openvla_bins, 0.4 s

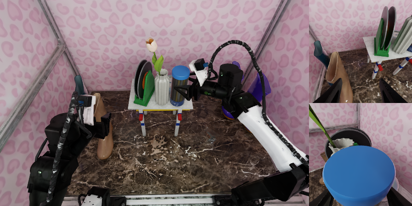R 113 -85 671, -82 -27 50, 54 -64 54, 81. L -195 40 591, 19 -50 85, 98 14 -14, 63. Camera 892, -2 -64 -77

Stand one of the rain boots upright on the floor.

181 130 130 125 145 142 221 128 128 128 128 128 128 175
